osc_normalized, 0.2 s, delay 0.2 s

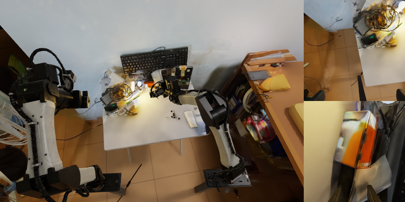R 568 -24 36, 78 39 -49, 43 23 87, 34. L 275 355 301, 47 -1 -88, 1 -100 2, 94. Camera -106 37 848, 56 0 -83, -3 -100 -2

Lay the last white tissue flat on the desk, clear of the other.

[-0.002, -0.003, -0.003, 0.000, 0.004, 0.001, 0.37, 0.000, 0.000, 0.000, 0.000, 0.000, 0.000, -1.00]
